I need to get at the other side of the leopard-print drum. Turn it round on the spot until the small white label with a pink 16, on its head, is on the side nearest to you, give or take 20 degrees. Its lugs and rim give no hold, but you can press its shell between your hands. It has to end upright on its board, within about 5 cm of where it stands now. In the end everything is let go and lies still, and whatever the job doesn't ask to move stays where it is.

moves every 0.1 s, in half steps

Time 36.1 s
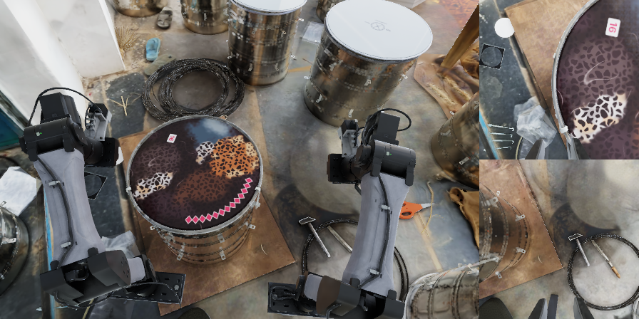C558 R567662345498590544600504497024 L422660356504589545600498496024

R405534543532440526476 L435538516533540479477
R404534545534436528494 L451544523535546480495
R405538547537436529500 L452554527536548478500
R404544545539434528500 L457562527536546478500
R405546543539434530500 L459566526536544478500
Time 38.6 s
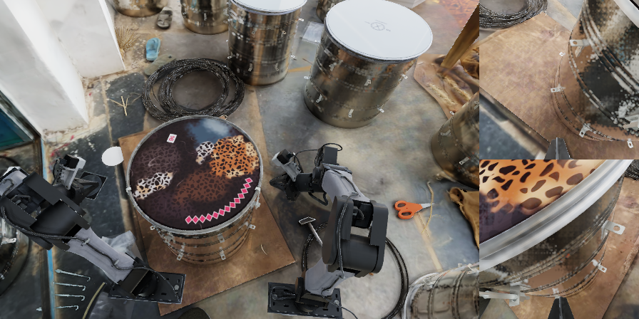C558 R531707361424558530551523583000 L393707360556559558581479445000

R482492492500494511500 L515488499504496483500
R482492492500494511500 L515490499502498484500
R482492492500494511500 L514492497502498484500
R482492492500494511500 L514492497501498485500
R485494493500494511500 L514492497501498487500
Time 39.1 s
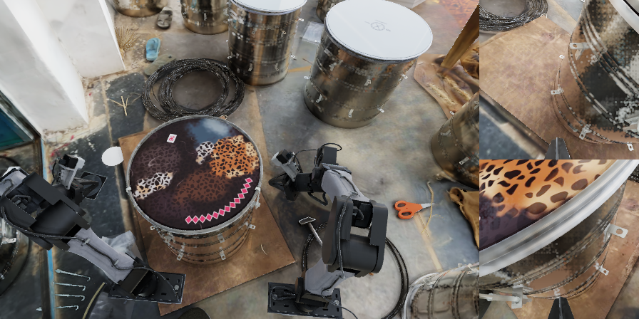C558 R530706360423556530550524584000 L393707360556558559581479445000

R489496494499496509500 L514492497501498485500
R493500494498498505500 L514492497501498485500
R496502495 L514492497501498485500
R480504499 L514492497501498485500
R464504501 L513492499501498485500
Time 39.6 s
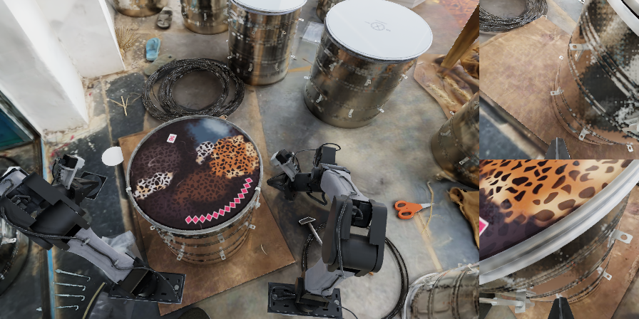C558 R529706360421554529548524584000 L393707360556557560581479445000

R458502501 L513494501499498487500
R464500505 L510496503501500491500
R474488510501504504500 L507494506500500494500
R478480510504502505500 L506496510500500494500
R475464507509498512500 L506496515
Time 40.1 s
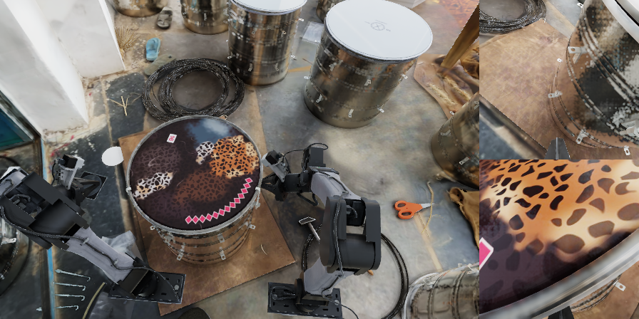C558 R521707360419553526545527585000 L394707361558555560580476445000

R467450504513492517500 L503494518
R453432501518484525500 L500492523
R440414495524478534500 L499492530
R426398496526476535500 L496490534
R411384496527472537500 L495490536
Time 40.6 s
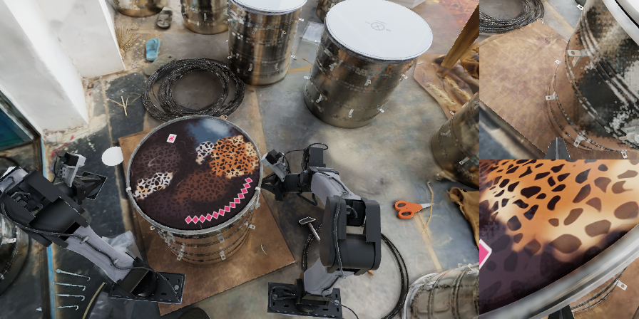C558 R520707360419553526545529584000 L395707363559555559579473445000

R394372498527474532500 L492490540
R384364499529474530500 L490492542
R380362499527474526500 L490492542
R379366497524474523500 L489492545
R392380496519476523500 L490490547501498504500
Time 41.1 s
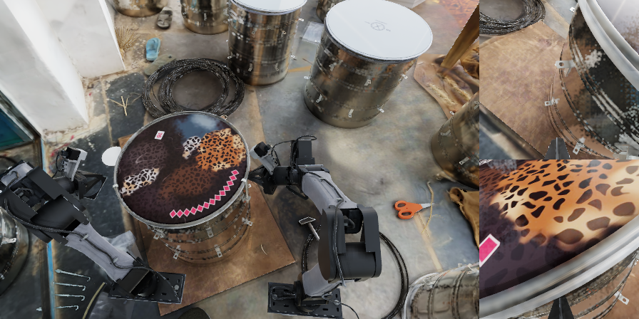C558 R512699362419551527545525586000 L394707367559555559579473445000

R405394493517478523500 L489490549
R423408495515478522500 L489490549
R437416496515478522500 L488494547
R439422504515476522500 L488494547
R440424512513476523500 L489494549
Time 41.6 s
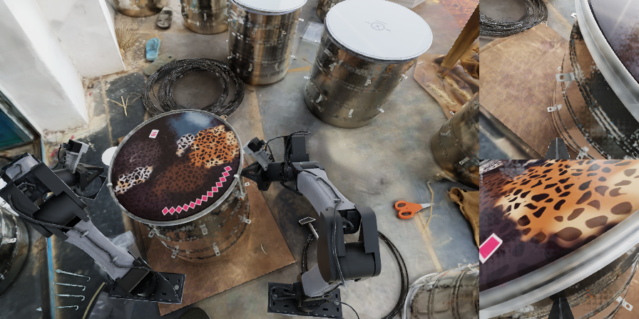C558 R507695364418551526544526586000 L394707374559555559579472446000

R440426523514474525500 L490492551
R440428529514474525500 L488492554
R439432530514474525500 L488492554
R438436524512474525500 L488492554
R436440518510472526500 L490492553503500503500
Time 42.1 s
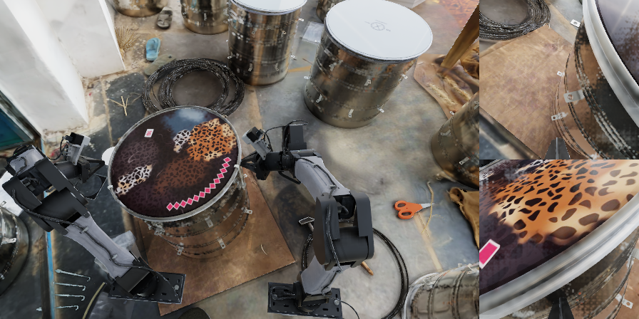C558 R506694372418550526544526586000 L393708381559556558579472446000

R435442514508472527500 L490490553
R432444513506472528500 L490492553
R430446507504470526500 L492492552
R425448505502468527500 L492492552
R421448500500468528500 L492492552502500506500
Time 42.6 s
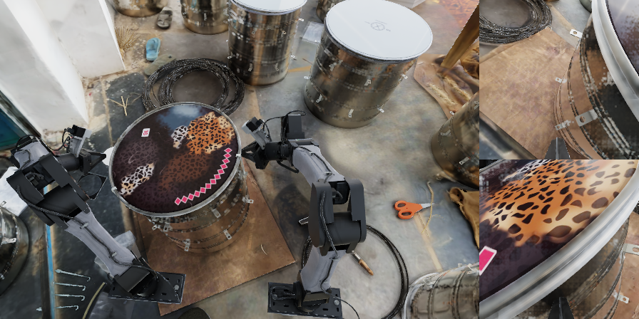C558 R506694382417549528544526586000 L392707388560556558579472446000

R417450495498466529500 L490492551502500506500
R415452490496466529500 L490494551502498506500
R410452487496466529500 L491496549
R406454483494464530500 L492498546
R400454480492464531500 L491496549502500506500
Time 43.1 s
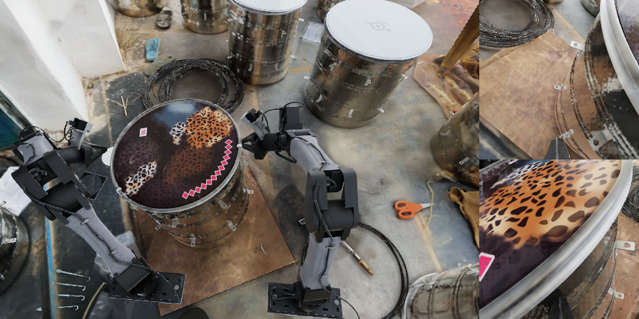C558 R505694390417549528544525586000 L392707394560556558579472446000

R397454477491462531500 L490496547503500507500
R392454475491462531500 L490496547503500507500
R389456472488462530500 L492498541500498506500
R385458473489462528500 L492498541500498506500
R380460471487462528500 L492498540500498506500
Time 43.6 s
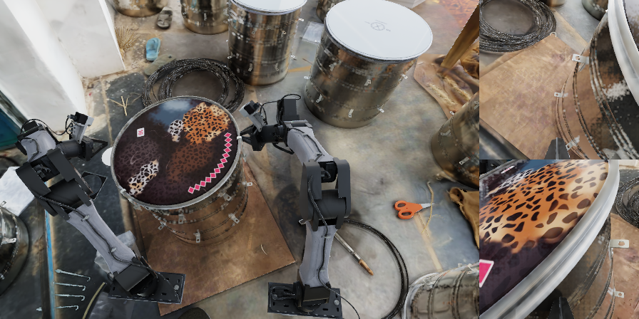C558 R503694398415546526542527587000 L391707400560555558579472445000

R376460468489462528500 L492500540500498506500
R374462467487462528500 L493500537500498506500
R371466464487462527500 L494500534498500507500
R365468462486460525500 L493500533498500507500
R370470451486462525500 L494500530498500507500
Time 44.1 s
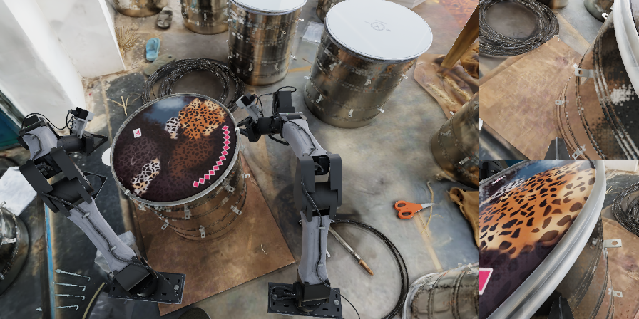C558 R500693406414544526540527587000 L390707405559555558579474445000

R373470442486462525500 L499502524
R383476434484462525500 L499502520
R389478433484460525500 L499502520
R398486440485458527500 L500502517
R410492443485458529500 L499502515
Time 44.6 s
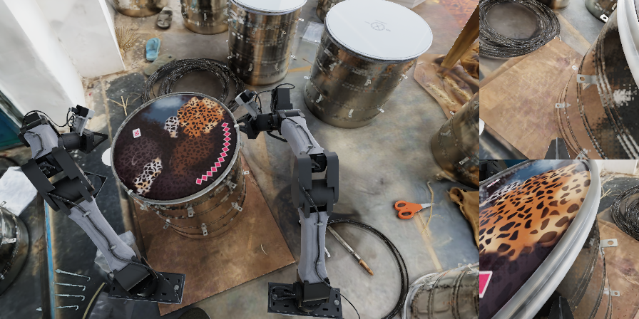C558 R500694410414543526540527588000 L390707407559556558579474445000

R418498442484458532500 L501502513
R427504438482458532500 L500502511
R427504438482458532500 L504502511
R420500436482458532500 L510502509497504503500
R422498442485462527500 L524502506499510503500
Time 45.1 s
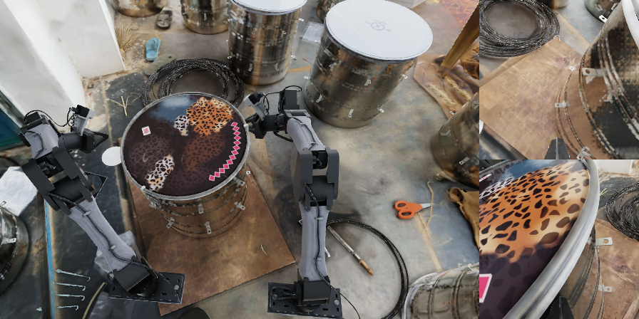C558 R507700415413542527540527588000 L391707407560556558579473444000

R422496446486466525500 L534502504501514502500
R437500458489474515500 L546502502503522501500
R453504473492484507500 L555500498506526498500
R479506489494492500500 L559498497507530497500
R518522514496502491500 L562496495507530495500
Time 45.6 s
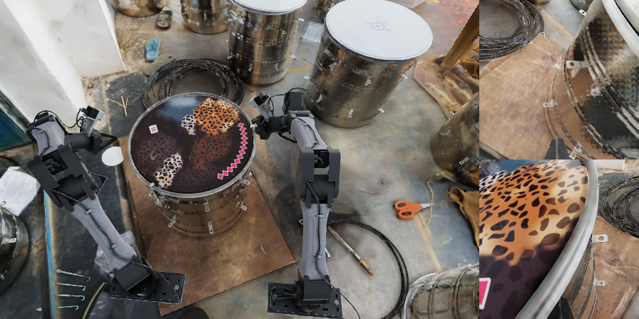C558 R512704417414544528542527587000 L398708406567555550571472435000

R532522522497502493500 L559492497509528495500
R547522527497502493500 L556490496509528495500
R550518524495506493500 L546490497507522495500
R550514517493510494500 L536490499505518496500
R542510510493510494500 L525492499505512496500
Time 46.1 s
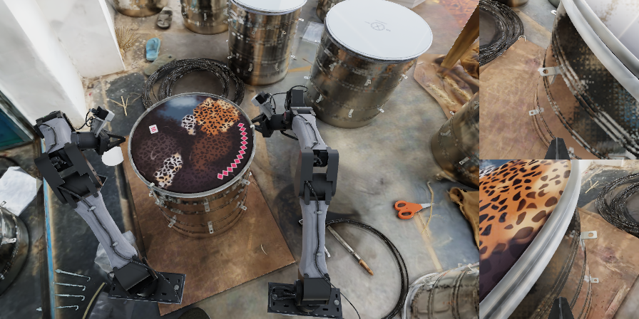C558 R514706420415545527542527587000 L406708404574553542561473426000

R531508508496508495500 L518492502504508499500
R524508506496506495500 L512492504
R522508507496506495500 L512494504
R522508507496506495500 L511494506
R522508507496506495500 L511494506
R522508507496506495500 L511494506
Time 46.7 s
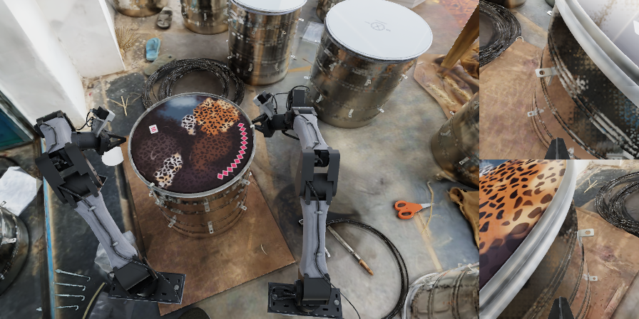C558 R515706420415545528543527586000 L406707404575552541560473425000

R522506507496506495500 L511494506
R520508507498506494500 L511494506
R517508506498504494500 L511494506
R513510506498504494500 L508494505
R510508505 L506496504
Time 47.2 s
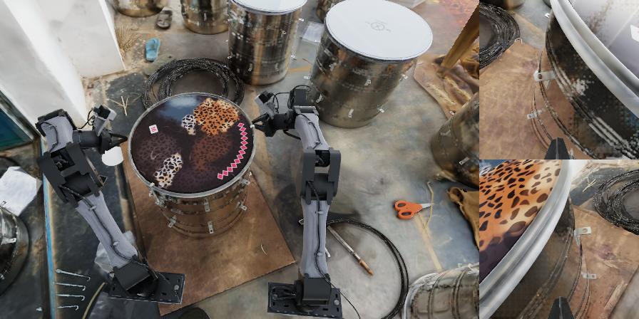C558 R517706421416546528544528586000 L408707405575552541559474424000

R510510505
R510510505
R510510505
R510510505
R510510505
R510508505
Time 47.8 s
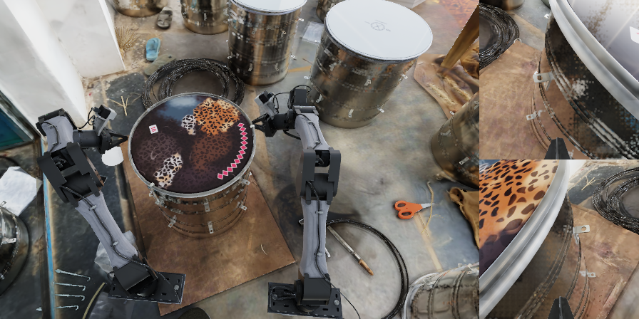C558 R517707421416547528545528585000 L408707405575552541559473424000

R508506503
R505502502
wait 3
L532500500501506497500
R502500499 L565500503501512497500
R523500504500512500500 L573502500501512497500
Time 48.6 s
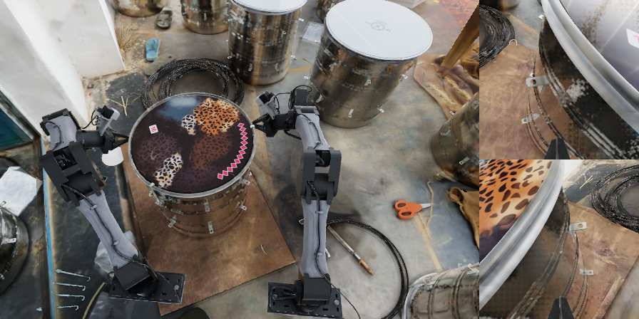C558 R518707421417548529545527585000 L413708405578550537556470422000

R545500511500522500500 L565496497503508501500
R568498515500532500500 L544476498506502500500
R581468522506540500500 L532456499508500499500
R583434526516542498500 L547448493503502490500
R578414526520540497500 L567440490498504484500
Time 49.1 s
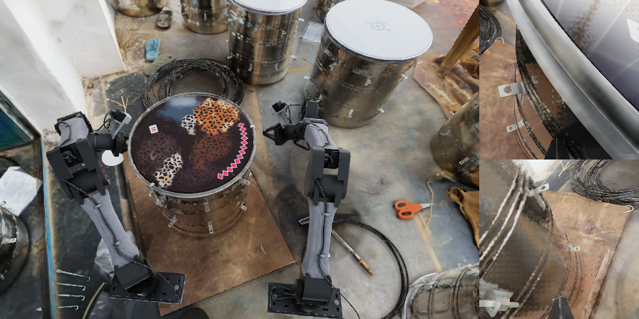C558 R532717420425553539561534572000 L419712404580550534553469421000

R563414514522534496500 L592430482492508473500
R550426502518528497500 L615420475486512465500
R534440483515520499500 L632406469486512463500
R524446474515514499500 L648394463484514459500
R518444468515510499500 L660384458486514463500
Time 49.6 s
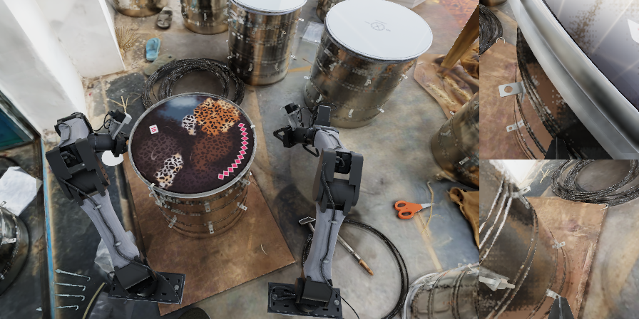C558 R540715416431554549570532563000 L420711403579550535554469422000

R516440464516508496500 L672374456486516465500
R515438460516506496500 L678372456487518466500
R515440456516504496500 L675376454488518468500
R513444455516502496500 L656394453488516468500
R511450451517502494500 L636410452489514470500
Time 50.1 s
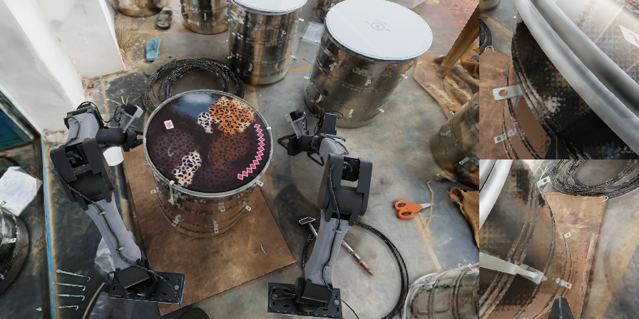C558 R543713406433555550572533560000 L432700401580551533553468421000

R506452448517500494500 L611428449489512470500
R503454447517498494500 L593440445490510469500
R503452452517496494500 L583444436491510471500
R503456452517496494500 L577444428493510471500
R500458449515494494500 L573446421494508472500
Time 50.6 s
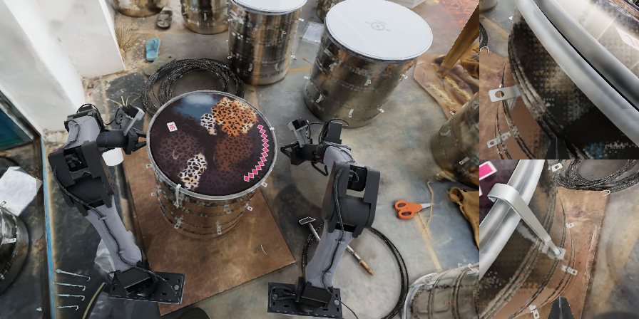C558 R544711396434556550573531561000 L434698396580550534553467422000

R493462443513494495500 L569446416496508474500
R490464442511492496500 L569446416499510475500
R487468439509492496500 L567444419501510476500
R489470438507492497500 L567444419502510478500
R490472435506492498500 L567444417501508476500
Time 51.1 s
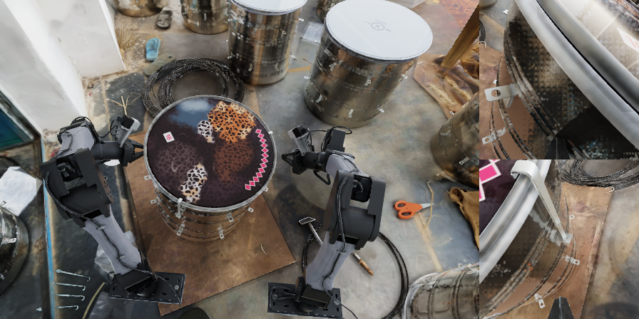C558 R544710387434557549572528564000 L433698386579549536555467423000

R492474435504494499500 L567444419502508478500
R492474435504494499500 L567446417502508478500
R492476435504494499500 L565446417502506478500
R493476436504494499500 L565446419504506477500
R494478438504496499500 L564446420505506479500
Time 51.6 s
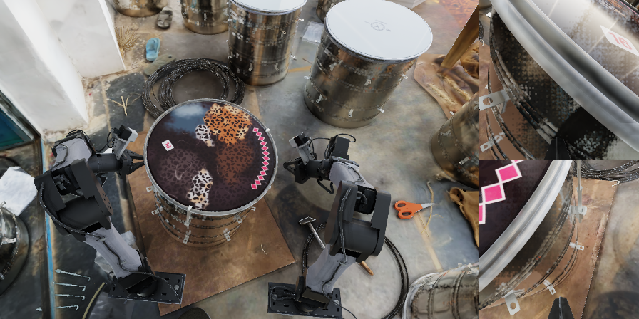C558 R545709377435559547571526565000 L434697375579549538556469423000

R496480439 L564448422505504479500
R496482439 L564450422505504479500
R497482441 L563450424507504478500
R498482443504498499500 L564452426507504478500
R496480446 L563452429507504478500
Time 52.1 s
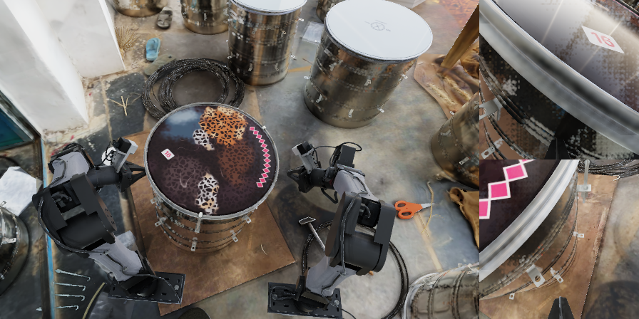C558 R547708370436560548572525565000 L436696364578549540558471424000

R500482449503500501500 L565452430507502478500
R502486450 L565452430507502478500
R500488451501502502500 L563454431507500478500
R497488452 L562456433507500478500
R494486455503500501500 L558458446507500478500
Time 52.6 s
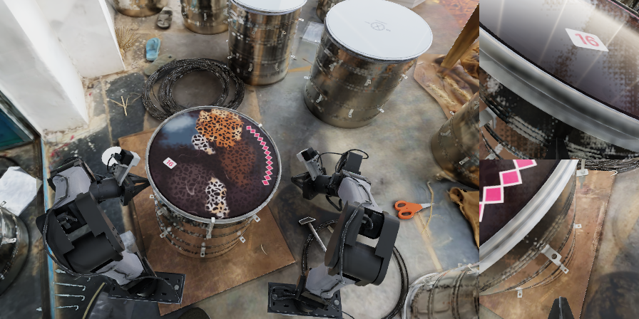C558 R549708364438561549574524563000 L440695354576549542559473424000

R495486459 L555458458507502478500
R495488464503500501500 L541466467508502476500
R493490466 L529472474508500476500
R489490470 L513482472507496474500
R487490473 L503492469505496473500
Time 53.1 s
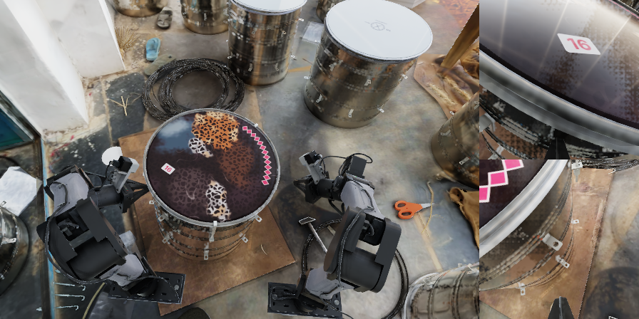C558 R551707361439562549574524562000 L438695350576548544560474424000

R486490475 L502500467501496470500
R487490477 L506500466501496470500
R481488479 L517494466499498470500
R476488481503494503500 L525490465499500468500
R464488484504488505500 L533486468495502470500
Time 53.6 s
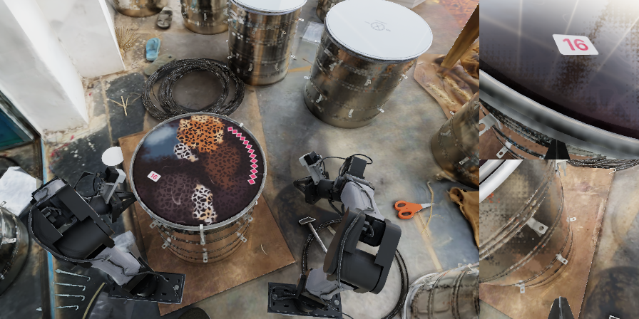C558 R551707360439562549574524563000 L429702346575546548563475426000

R452488486505484507500 L535486469494502474500
R438488489505478509500 L534488472494506483500
R428488491506472510500 L530494473492506490500
R425488494507470512500 L517500472492506495500
R426488498508468514500 L503504469493506498500
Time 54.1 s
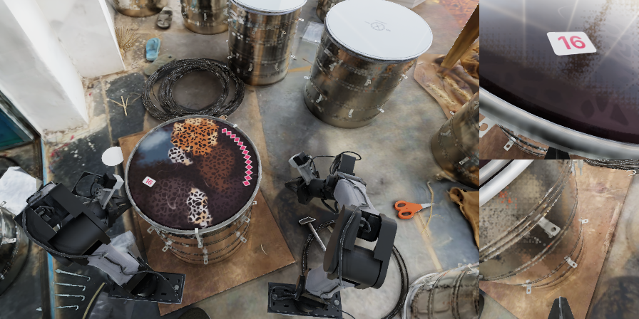C558 R542708360433561542566524571000 L426706344574549546562478425000

R430482501508470514500 L489500461489504498500
R434478502508472514500 L474500454485500499500
R445478497507478512500 L470500456486498503500
R453478494505482513500 L481500460488498502500
R465480492504488511500 L498502467487502501500
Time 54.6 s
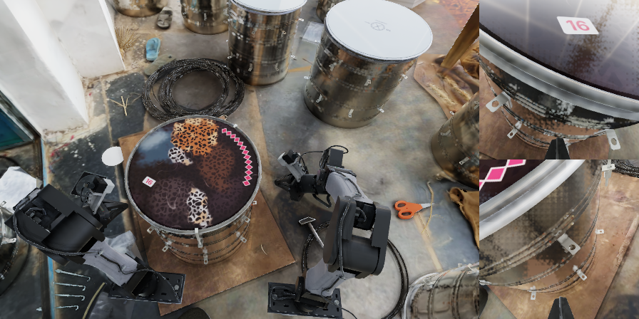C558 R535708361427559534556523579000 L420705340572550548565476428000

R471482492504490511500 L505502473489504500500
R475482490502492510500 L509502477489504500500
R477482491502492510500 L507500478489504500500
R477482491502494510500 L507500478489504500500
R477482491502494510500 L507500480489504500500
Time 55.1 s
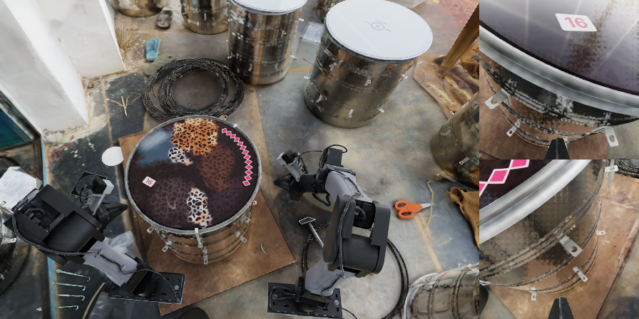C558 R535708361426559534555523580000 L420705340572550548565476427000

R477482490502494510500 L507500480491502499500
R477482490502494510500 L507502480491502499500
R477482490502494510500 L507502480491502499500
R477482490502494510500 L507502480491504499500
R477482490502494510500 L509502479491504499500
R479484491502494510500 L509500479489504500500
R486488492502496506500 L507500480489502500500
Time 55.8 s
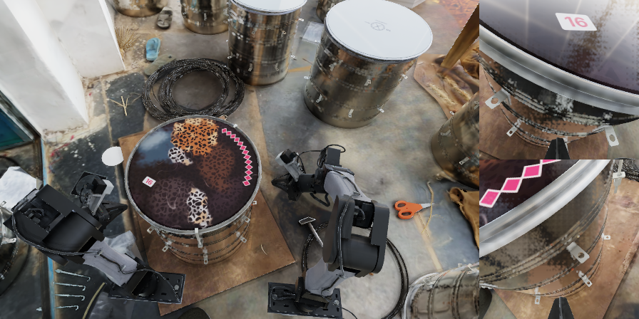C558 R533707361424556532553525581000 L420706340572550548565476427000

R493492494 L507500480489502500500
R496494495 L507500480489502500500
R496494495 L507500480489502500500
R498494494 L507500480489502500500
R498494494 L508500482491502499500
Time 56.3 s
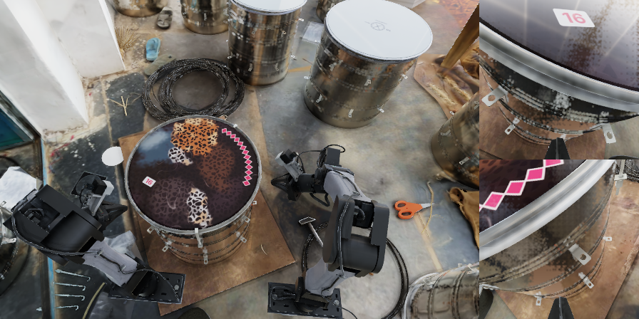C558 R532707361423555532552525582000 L420706338572551546564475427000

R499494496 L508498486494502500500
R499494496 L507498491
R499494496 L506496493
R499494496 L505496496
R499494496 L505496496
R499494496 L505496496
R499494496 L505496496
R499494496 L505496496
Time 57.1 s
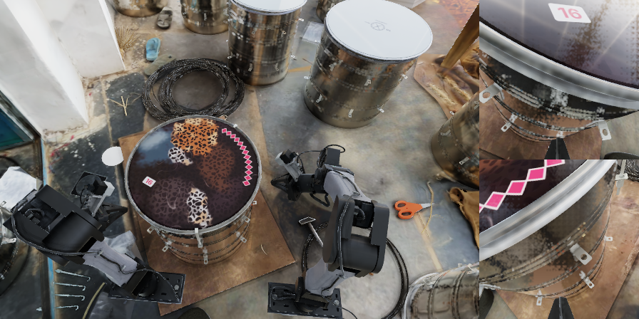C558 R532707361423555532552525582000 L421706338573552544563473427000

R499496498 L505496496
R499496498 L505498496
L504500499
L504502499
L504502499
L504502499
L504502499
L504502499
L504502499
L504502499
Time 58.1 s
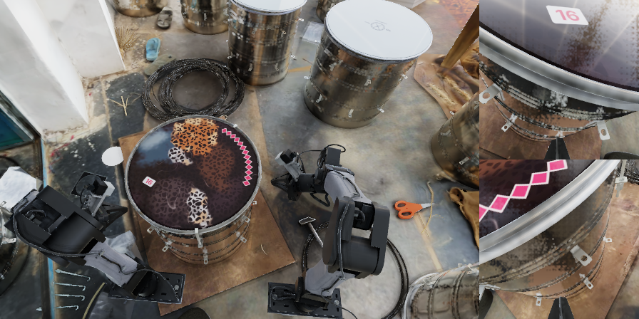C558 R532706361423555532552524582000 L421705337573553544564474427000

hold
hold
hold
hold
R465502492500498506500
R430502486502496512500 L499500503
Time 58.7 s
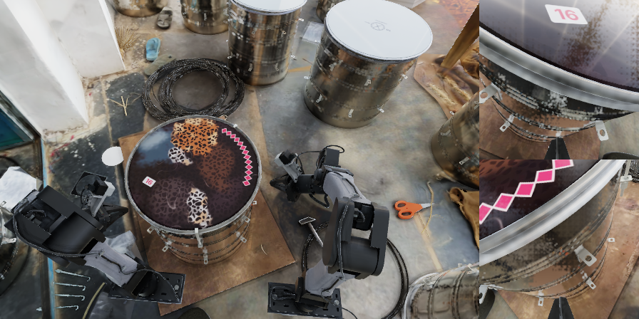C558 R529707358422555530550526583000 L421706337573552544563473428000

R427500494504498511500 L484500498500492500500
R449492517507504508500 L468500495500484500500
R473480536511508506500 L444500489500474500500
R481474533512506508500 L429500487501466502500
R475464525514498514500 L422500491501466502500
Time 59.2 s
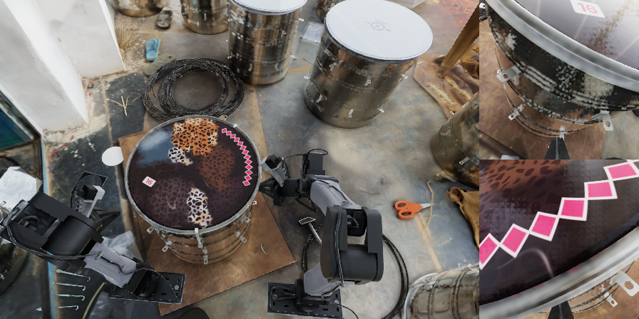C558 R520707356419551528547529583000 L414705334566552554573472438000

R469454520518492519500 L416500500501466502500
R455434517525484525500 L424502514501474502500
R443416513532476533500 L430504525503476501500
R428400513534474534500 L442504539505484502500
R413386512534472534500 L446504550506486504500
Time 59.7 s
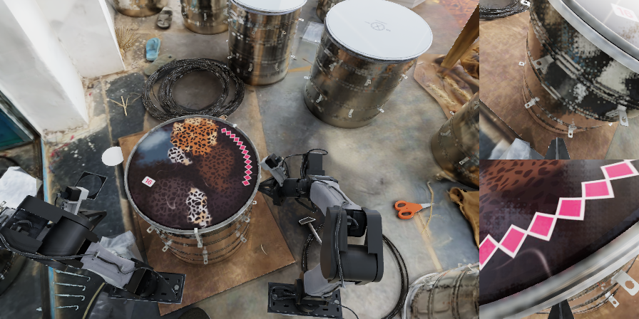C558 R519706356419551528547530583000 L405705335558554561581470450000

R399374515536472531500 L450504560506490504500
R391368518534474528500 L454504565506492504500
R386370522533476524500 L454504571508492505500
R389372528529478521500 L455504573508490505500
R405386532529482519500 L455502577508492505500
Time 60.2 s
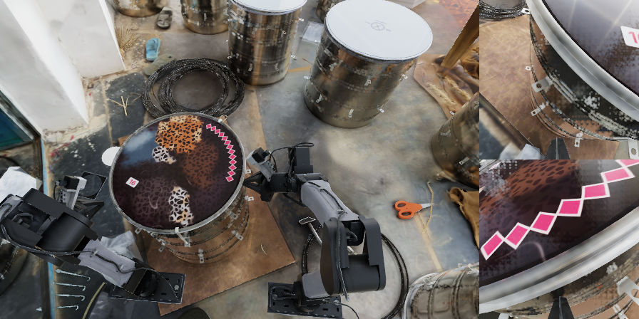C558 R507697356416548524542530586000 L401706344556556561582470452000

R422400536528486517500 L455500579510492505500
R443416541528490517500 L454500582510494505500
R454426548527492515500 L459500582510494505500
R459430554527490515500 L461500583510496505500
R457432561528488517500 L464500585510496505500
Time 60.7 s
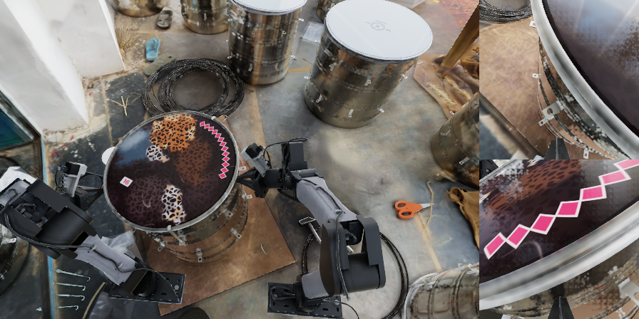C558 R504694357415547524541532585000 L399706353555557561583469453000

R457434566526486518500 L466500586512498504500
R457440566524484519500 L469500587513500506500
R456444564522482519500 L472498588513500506500
R456450560520482518500 L473496587513502506500
R456454553518480519500 L475496587513502506500
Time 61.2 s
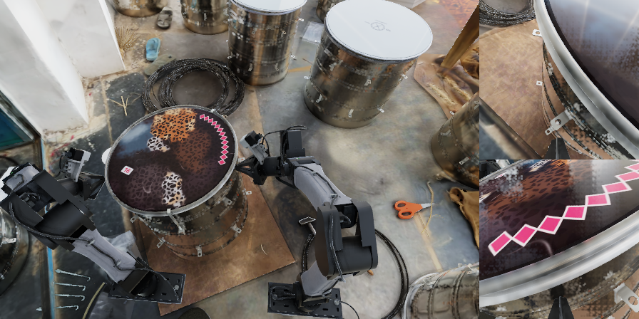C558 R503692366415546525542530586000 L398706365556558559582469452000

R453458546516480520500 L475498587513504506500
R452462548515480518500 L476500584512504504500
R451464546513480518500 L476500584512504504500
R449468545513480518500 L478500583513502506500
R447472542511478517500 L479500581513502506500
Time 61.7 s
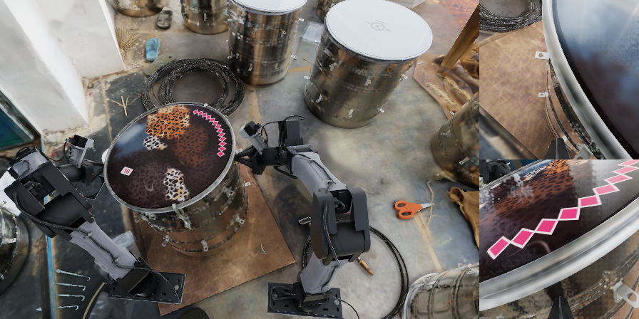C558 R502690375414544524539531587000 L397706377558558557581469450000

R446474538509478518500 L478500581513502506500
R443478535506478517500 L476502582513504506500
R439480532506478517500 L477504580513504506500
R436482529505476518500 L480504576513504506500
R433484526504476516500 L481504574511504506500
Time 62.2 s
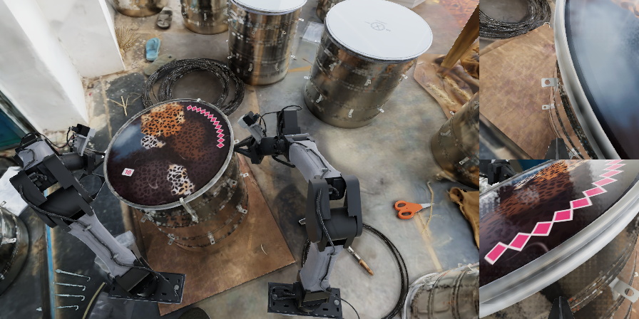C558 R501689383413543523538531587000 L396706387559558556580470448000

R429488523502476516500 L479504574511504506500
R426490520500476517500 L480504572511502506500
R422492515499474515500 L483508567508502505500
R419494512498474516500 L483510562508502505500
R414496509496474517500 L479510564508502505500
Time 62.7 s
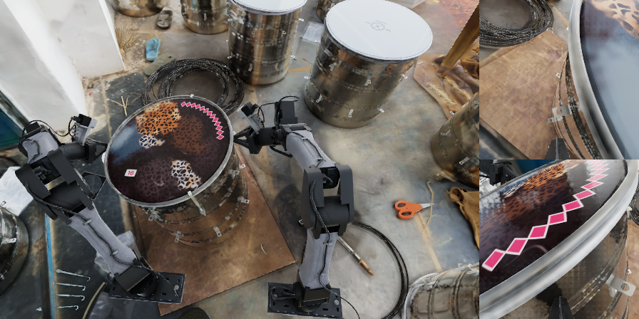C558 R500689392412542523538530588000 L395705396559558557580471447000

R410496505496472517500 L480510559507502506500
R405498502493472515500 L481512557506502504500
R399498498491470516500 L483512551506500504500
R395500493491470516500 L484514549
R389500489489470517500 L484514547
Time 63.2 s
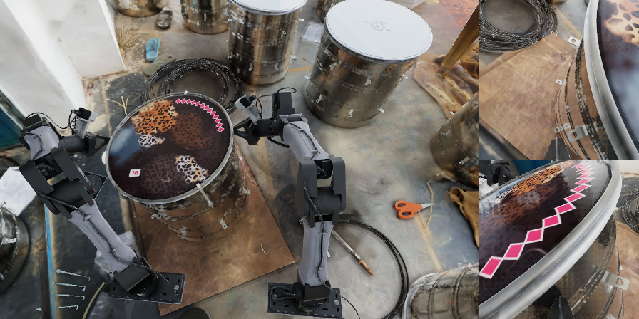C558 R499689401412542523538530588000 L393705402558558557580472447000

R383502485489468517500 L480514548506500504500
R383502474487468518500 L485514544
R384502465487468518500 L488516541
R394506457486468518500 L491516538
R401508454486466520500 L492516535
